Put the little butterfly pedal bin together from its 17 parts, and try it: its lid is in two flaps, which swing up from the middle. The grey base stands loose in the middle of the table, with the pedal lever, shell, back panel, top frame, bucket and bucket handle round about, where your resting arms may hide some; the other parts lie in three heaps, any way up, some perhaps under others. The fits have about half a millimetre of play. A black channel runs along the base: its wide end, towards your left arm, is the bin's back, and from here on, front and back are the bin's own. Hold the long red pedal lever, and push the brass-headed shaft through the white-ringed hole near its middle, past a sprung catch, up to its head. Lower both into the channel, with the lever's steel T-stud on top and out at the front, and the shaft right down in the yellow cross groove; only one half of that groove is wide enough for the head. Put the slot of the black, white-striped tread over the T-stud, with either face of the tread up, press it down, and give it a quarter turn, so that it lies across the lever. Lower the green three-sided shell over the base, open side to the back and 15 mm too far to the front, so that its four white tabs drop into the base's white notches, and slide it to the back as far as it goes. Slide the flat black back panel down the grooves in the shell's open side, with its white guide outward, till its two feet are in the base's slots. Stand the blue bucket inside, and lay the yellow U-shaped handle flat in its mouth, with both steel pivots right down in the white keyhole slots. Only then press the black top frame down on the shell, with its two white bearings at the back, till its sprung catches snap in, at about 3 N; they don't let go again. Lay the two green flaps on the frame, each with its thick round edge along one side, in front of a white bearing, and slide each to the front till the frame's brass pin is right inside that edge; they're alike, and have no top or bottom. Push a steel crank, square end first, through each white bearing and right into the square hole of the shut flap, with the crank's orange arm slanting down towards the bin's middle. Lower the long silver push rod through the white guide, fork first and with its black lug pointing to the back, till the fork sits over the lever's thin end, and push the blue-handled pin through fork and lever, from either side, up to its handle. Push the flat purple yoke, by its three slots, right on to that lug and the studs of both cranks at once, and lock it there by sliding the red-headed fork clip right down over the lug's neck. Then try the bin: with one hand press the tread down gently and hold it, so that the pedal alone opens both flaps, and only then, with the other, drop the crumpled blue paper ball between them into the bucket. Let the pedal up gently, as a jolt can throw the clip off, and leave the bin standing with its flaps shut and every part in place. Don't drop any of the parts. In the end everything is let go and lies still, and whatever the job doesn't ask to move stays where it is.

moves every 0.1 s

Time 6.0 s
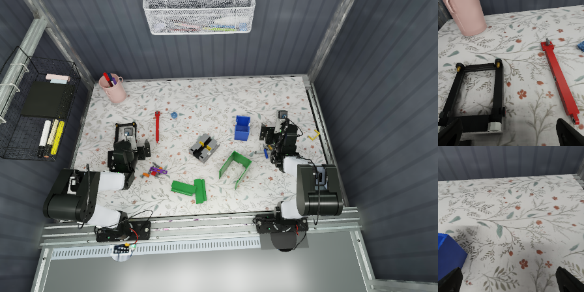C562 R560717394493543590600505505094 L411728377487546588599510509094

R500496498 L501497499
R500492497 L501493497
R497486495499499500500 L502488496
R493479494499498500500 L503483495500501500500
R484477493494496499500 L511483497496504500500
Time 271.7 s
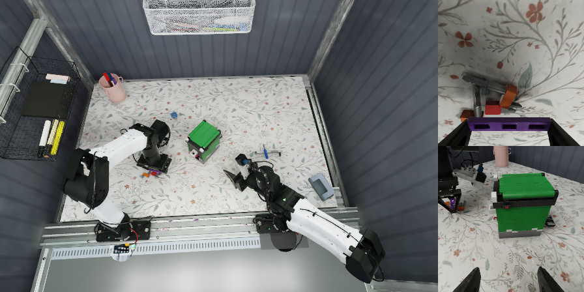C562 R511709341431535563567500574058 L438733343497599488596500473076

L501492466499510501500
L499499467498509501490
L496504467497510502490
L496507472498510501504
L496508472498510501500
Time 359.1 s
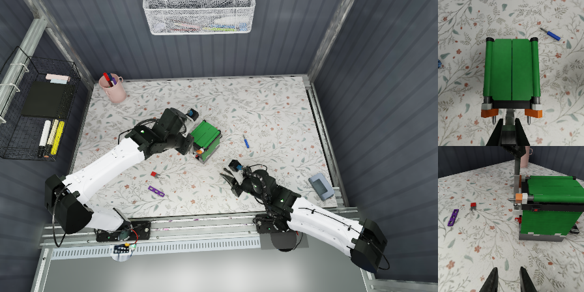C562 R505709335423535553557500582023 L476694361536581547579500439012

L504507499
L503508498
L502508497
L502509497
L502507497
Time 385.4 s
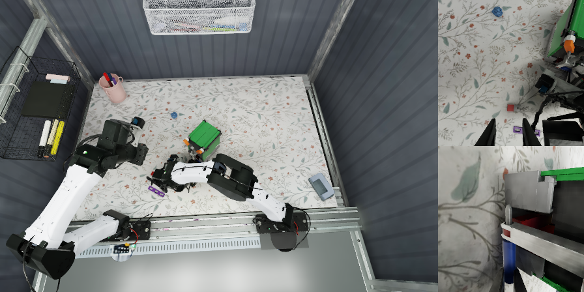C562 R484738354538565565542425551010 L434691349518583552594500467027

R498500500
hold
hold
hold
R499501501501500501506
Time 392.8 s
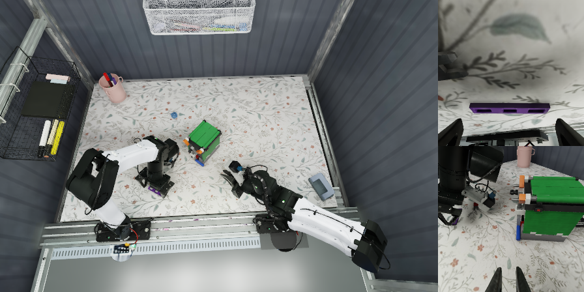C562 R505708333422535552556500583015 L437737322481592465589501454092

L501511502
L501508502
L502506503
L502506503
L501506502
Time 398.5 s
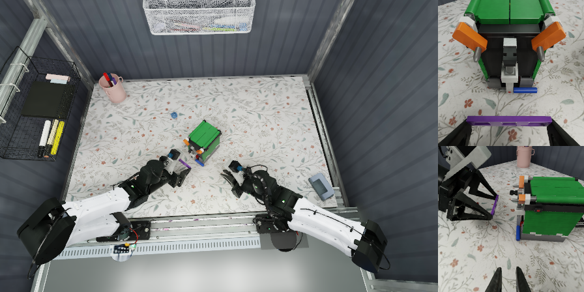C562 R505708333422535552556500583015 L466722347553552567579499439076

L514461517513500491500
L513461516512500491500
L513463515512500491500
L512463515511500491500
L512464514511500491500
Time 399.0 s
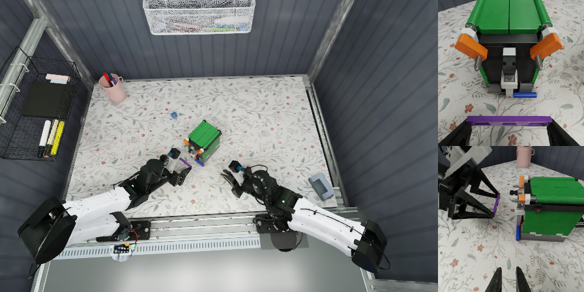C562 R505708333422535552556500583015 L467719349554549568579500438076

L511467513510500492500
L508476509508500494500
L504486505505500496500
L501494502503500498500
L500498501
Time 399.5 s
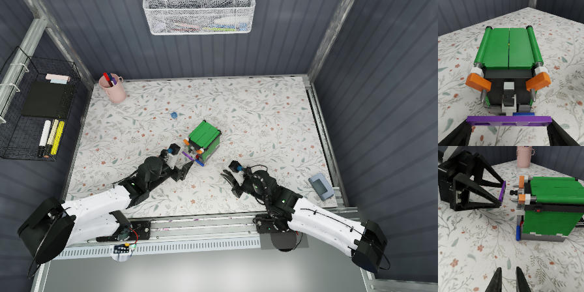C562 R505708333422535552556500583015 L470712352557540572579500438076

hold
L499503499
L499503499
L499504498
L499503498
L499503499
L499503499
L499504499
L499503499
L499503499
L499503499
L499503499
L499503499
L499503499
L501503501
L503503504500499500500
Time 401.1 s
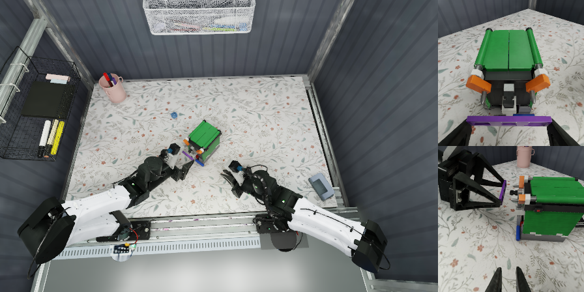C562 R505708333422535552556500583015 L470712352557540572579500438076

L503502504
L504499506
L506492509503498497500
L506491508504498496500
L505489507504498496500
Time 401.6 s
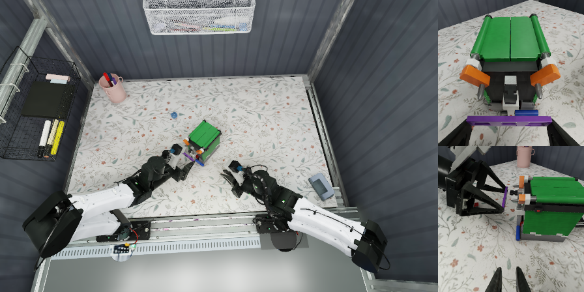C562 R505708333422535552556500583015 L470716353554543572579501439076

L505486506504499495500
L505487505504499496500
L505488504503500496500
L504489504503500497500
L504490503502500497500
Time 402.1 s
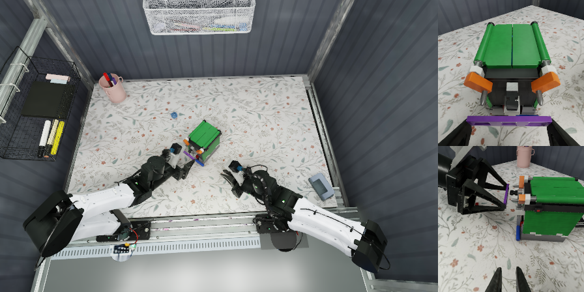C562 R505708333422535552556500583015 L470714354555541573580501440076

L503492503
L503493502
L503495502
L502497501
hold
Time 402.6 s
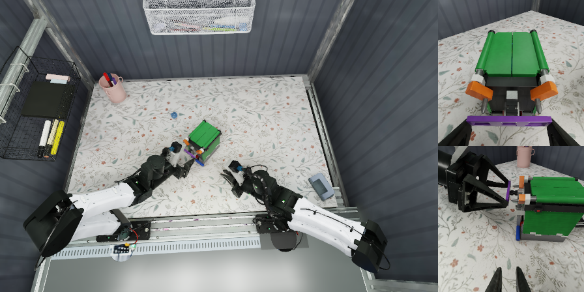C562 R505708333422535552556500583015 L471712355555538574580501440076

hold
hold
L501500499
L502500499
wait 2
L498502500
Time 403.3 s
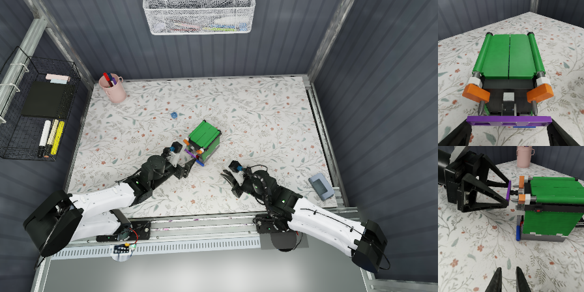C562 R505708333422535552556500583015 L472711354556538574580500439076

L498503500
L498503500
L499503500
L499503499
L499502499
hold
L499502499
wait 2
L500501501
L500501503
L501501504
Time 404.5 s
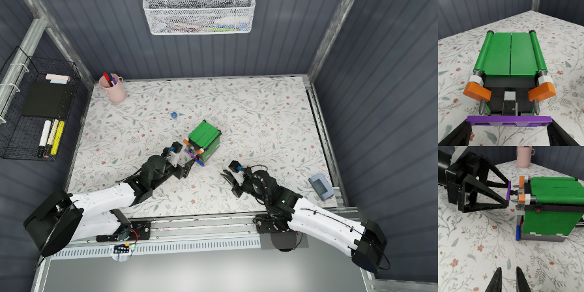C562 R505708333422535552556500583015 L472712354555539574580501440076

L502501504
L503498503
L502496503
L502494503
L502495503
L502495503
L502495503
L502495503
L501495503
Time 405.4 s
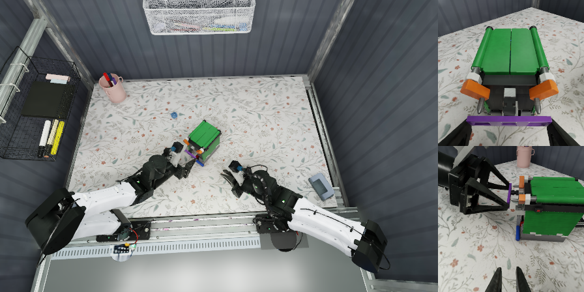C562 R505708333422535552556500583015 L472713355555540573580501440076

L501495502
L501495502
L501496502
L501496502
L501496502
L501496501
L501496501
L501496501
L501496501
L501496501
L501496501
L501497501
L501497501
L501497500
L501498500
L501498500
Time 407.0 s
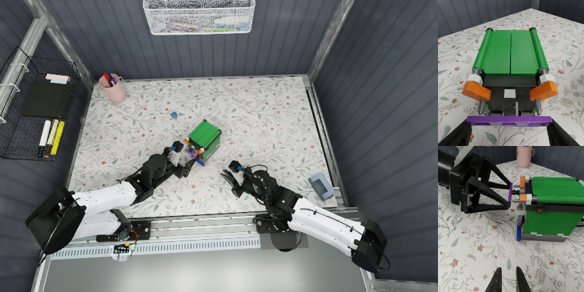C562 R505708333422535552556500583015 L472713355555540573580500440076

hold
hold
hold
hold
L498506498
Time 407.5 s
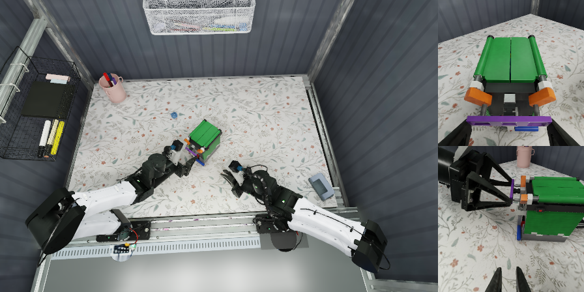C562 R505708333422535552556500583015 L473711356556537574580500440076

L498507498497500502500
L498506498498500502500
L498506497
L497506495497500502500
L496505492497500503500
L496504492497500503500
L496505493497500503500
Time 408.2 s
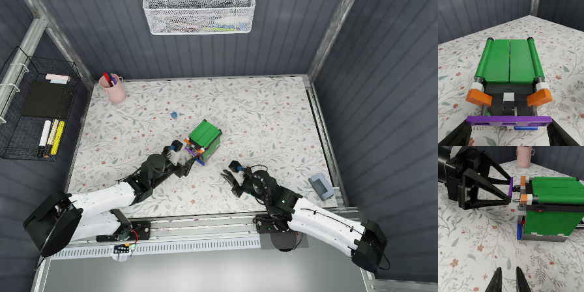C562 R505708333422535552556500583015 L472709355557536574579500439076

L496509495496500503500
L496511496496499504500
L497511496496499503500
L497510496496500503500
L497509497497500503500
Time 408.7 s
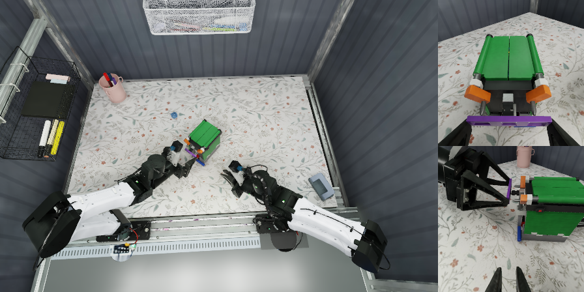C562 R505708333422535552556500583015 L472711354556539573579501439076

L497506498498500502500
L498504499
L499502499
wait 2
L499502502500499499500
L500502504501499498500
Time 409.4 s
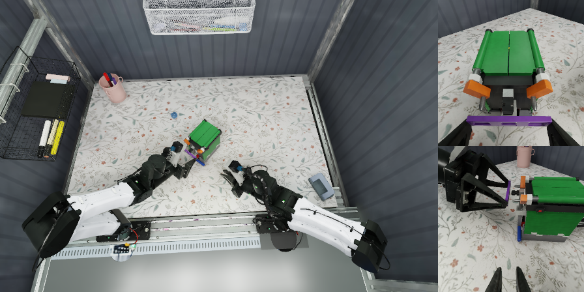C562 R505708333422535552556500583015 L472711354555540573579501439076

L500502504
L501502503
L500503502
L499503501
L499504501
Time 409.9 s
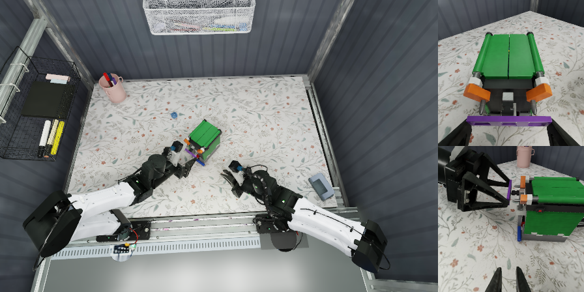C562 R505708333422535552556500583015 L472711355556539573579500439076

L499505501
L499505501
L499504500
hold
hold
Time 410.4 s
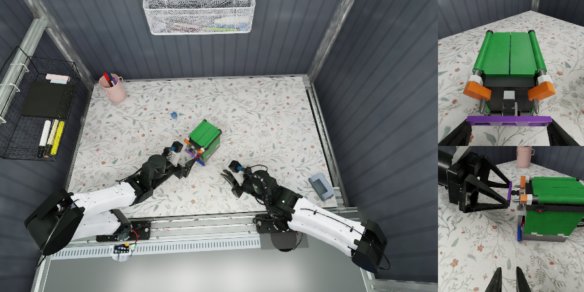C562 R505708333422535552556500583015 L472712355556539574580500440076

hold
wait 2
L500501501
L501501502
L502501503
L503500503
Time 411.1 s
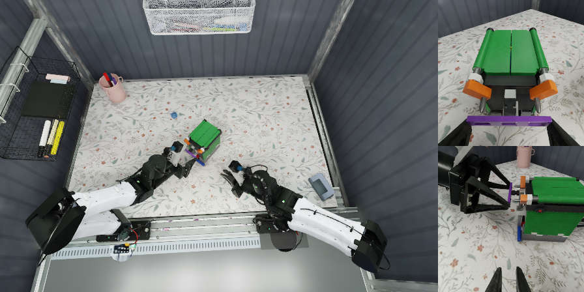C562 R505708333422535552556500583015 L472713355555540573580500440076

L503497503
L503495503
L503494502
L503494502
L503494502
L503494502
L503495502
L503495502
L502495502
L502495502500500500490
L502495501500500500504
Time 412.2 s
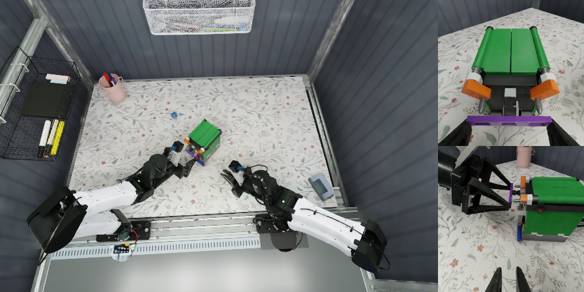C562 R505708334422535552556500583015 L472713355555540573580500440076

L502496501
L502496501
L501496501
L501496501
L501496501
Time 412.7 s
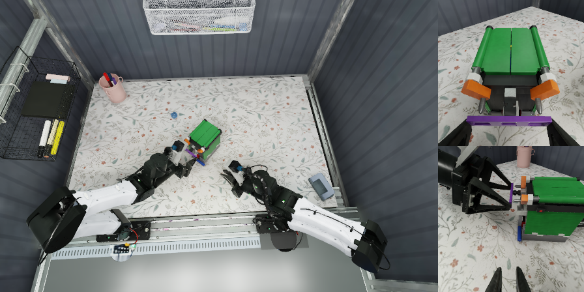C562 R505708334422535552556500583015 L472713356555541573580500440076

L501496501
L501496500
L501497500
L501497500
L500498500
L500498500
L500498500
L500498500
L500498500
L500497498501500499500
L499497494502501498500
L498498494
L497503494
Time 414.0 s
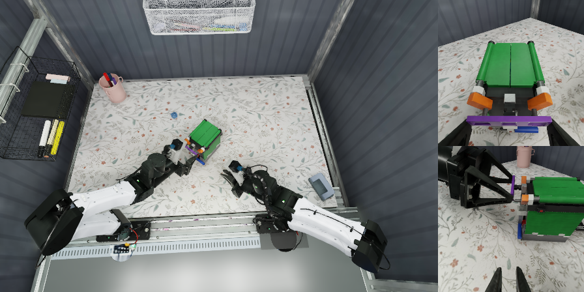C562 R505708334422535552556500583015 L473708356557534575580499440076

L496514493497501503500
L495520492496500505500
L495520492495500505500
L495520492495500505500
L494520494495500505500
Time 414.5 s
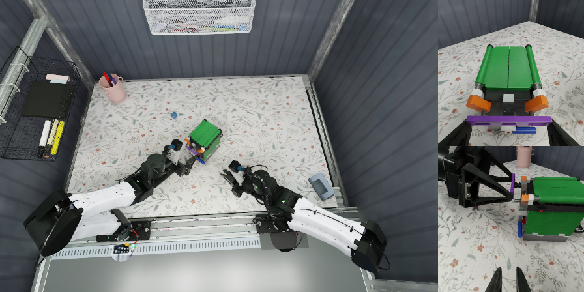C562 R505708334422535552556500583015 L473708356557534575580499439076

L494519495496500504500
L496514496497500504500
L497510498498500503500
L499505499
L499503500
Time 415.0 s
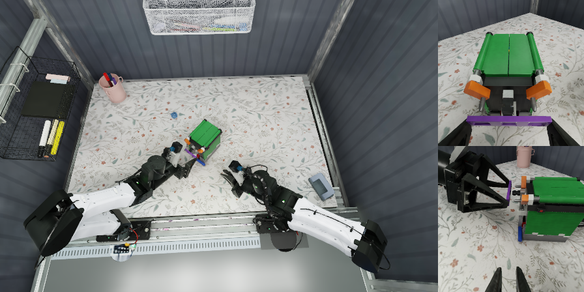C562 R505708334422535552556500583015 L472711354556537574580500439076

L499502500
hold
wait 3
L500501503
L500502505500499500500
L501502504
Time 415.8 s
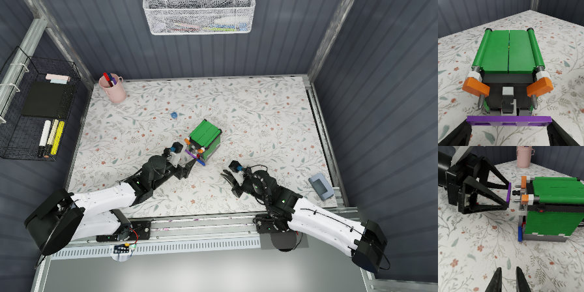C562 R505708334422535552556500583015 L472713354556539573580500440076

L501499504
L501495504
L501494503
L501494503
L501494503
L501494503
L501494503
L501496503
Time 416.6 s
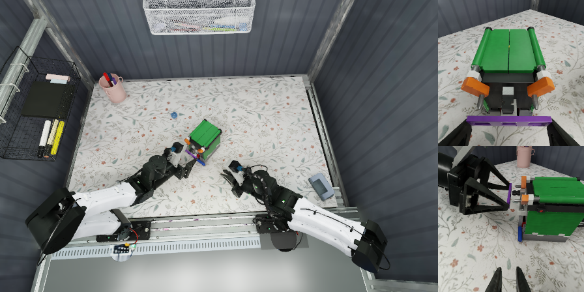C562 R505708334422535552556500583015 L472713355556539573580500440076

L501497502
L501498502
L501498501
L501498501
L501498501
L501498501
L501498501
hold
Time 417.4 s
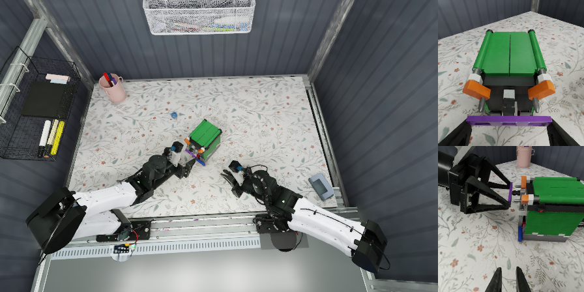C562 R505708334422535552556500583015 L472712355556538574580500440076

hold
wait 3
L500500500
L500499500
L501499501
L501500501
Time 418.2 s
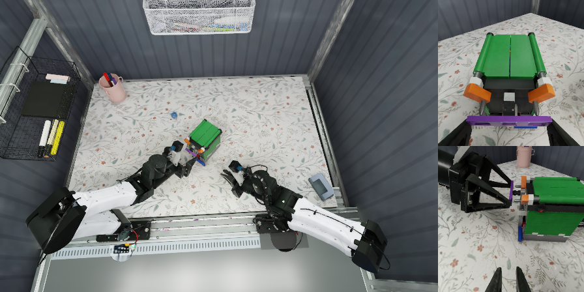C562 R505708334422535552556500583015 L473711356556537574580500440076

hold
L500502500
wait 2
L501501500
L502502501
L503501502
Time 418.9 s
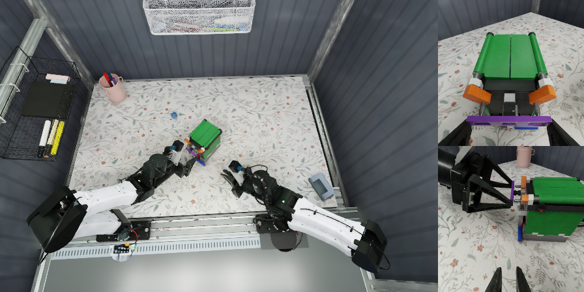C562 R505708334422535552556500583015 L473712356556538574580500440076

L503501503
L502500502
hold
hold
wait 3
L501500501
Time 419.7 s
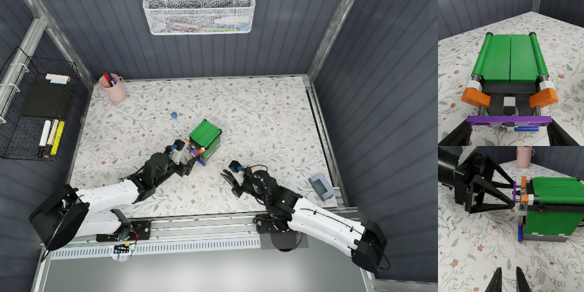C562 R505708334422535552556500583015 L474712357555538574580500440076

L502500502
L503500504499500501500
L504500504
L504500504
L503501504
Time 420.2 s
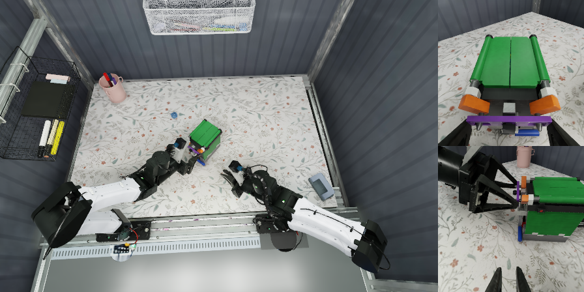C562 R505708334422535552556500583015 L475712358555538574580500440076

L502501503
hold
hold
hold
hold
L501500499499501501517
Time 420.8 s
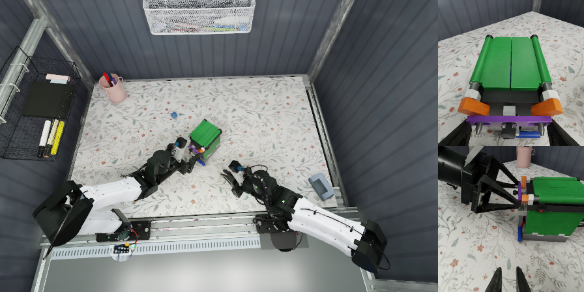C562 R505708334422535552556500583015 L475712359555539574580500440078

L501500499499501500517
L500501499499501500512
L499503498
L499503498
L499503498
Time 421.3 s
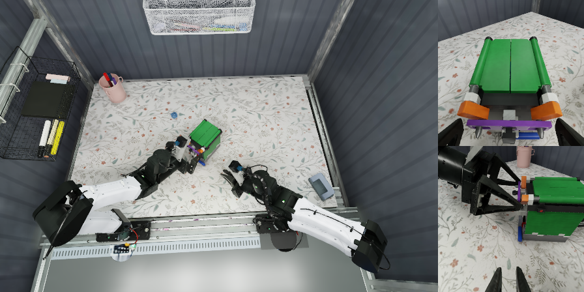C562 R505708334422535552556500583015 L475712359556539573580500440092

L497501494
L495498491
L490495486
L485495481
L480504483494497501500
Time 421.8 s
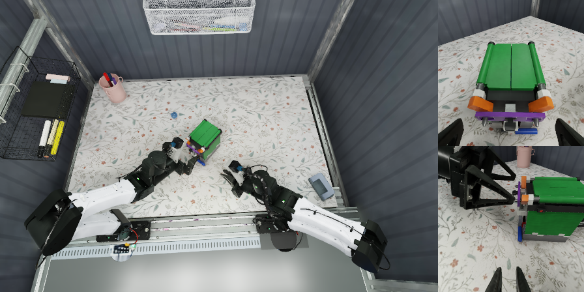C562 R505708334422535552556500583015 L473707356556537574580499440092

L478511486489494501500
L476520490483491500500
L474526491478488500500
L472527491476486499480
L473524491475485498480
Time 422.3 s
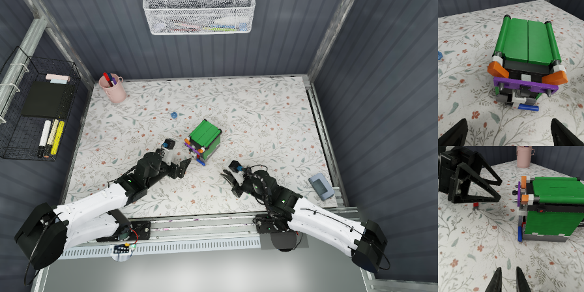C562 R505708334422535552556500583015 L465712352549550571585488449078

L474518491476484497473
L474514490477483496483
L474514487477483496475
L473515485477483496484
L473515484477482496491
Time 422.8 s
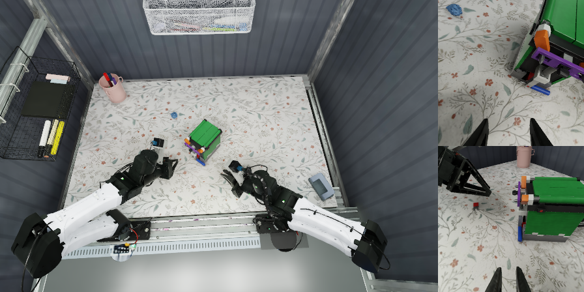C562 R505708334422535552556500583015 L455717349539566565592473473041

L473514482477482497500
L474512481478481497500
L474511480478481497500
L475511481479480498500
L476511482479480498500
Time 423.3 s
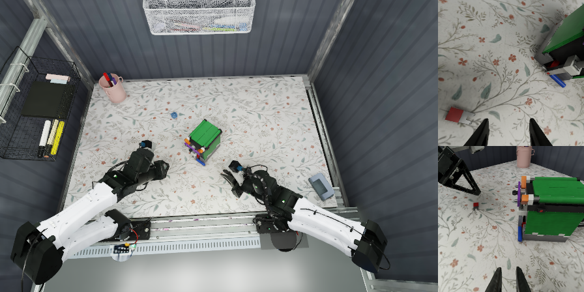C562 R505708334422535552556500583015 L447719343529579555594465501040

L479510484480480498500
L480510487480479499500
L483511491480479499500
L485511493480478500500
L486511495480478500500
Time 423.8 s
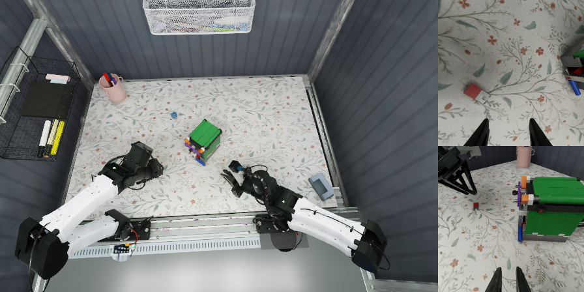C562 R505708334422535552556500583015 L441722341520589542588466531040

L487510496481478500500
L487510496482477500500
L488510496482477500500
L488510495482477501500
L488510496482477501500
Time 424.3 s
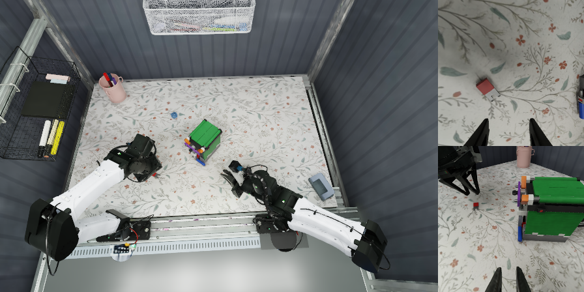C562 R505708334422535552556500583015 L438724343513595529577472557040

L487510495482477502500
L487510494482476503500
L487510493482476503500
L487511491481476504500
L486511491481476504500
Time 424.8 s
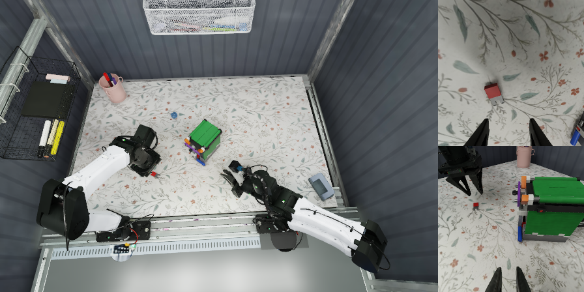C562 R505708334422535552556500583015 L435727346507599513556485581040

L486510490482477504500
L489508488486483504500
L491508486489488504500
L493509486491493504500
L493511488492494503500
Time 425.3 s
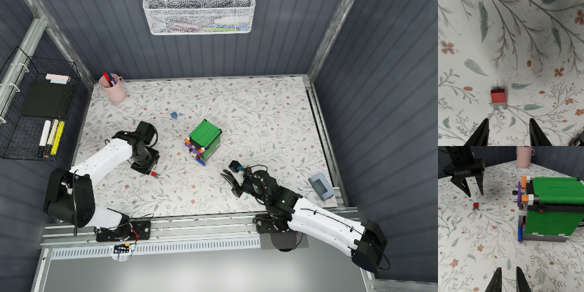C562 R505708334422535552556500583015 L434730346505600504542494590040

L493513488492495503500
L494511489493496503500
L494510489493497503500
L494508488494497503500
L494507488494497503500
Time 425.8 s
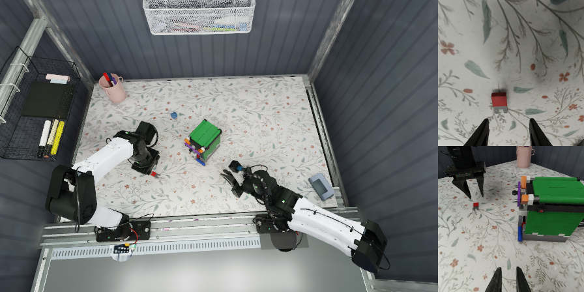C562 R505708334422535552556500583015 L433731346505600502540496591040

L494507488495498503500
L494507488495498503500
L494506488495498503500
L495505491495499503500
L496503493497500503500
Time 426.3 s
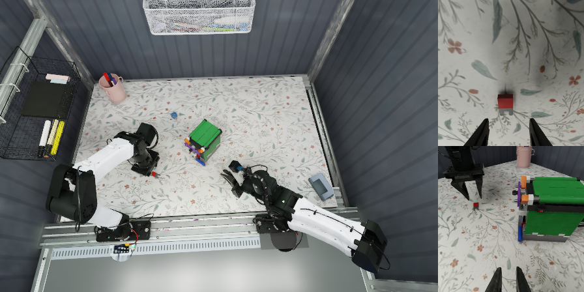C562 R505708334422535552556500583015 L433732344505600500539498592040

L497501495498500502500
L498500497
L498499499
hold
hold
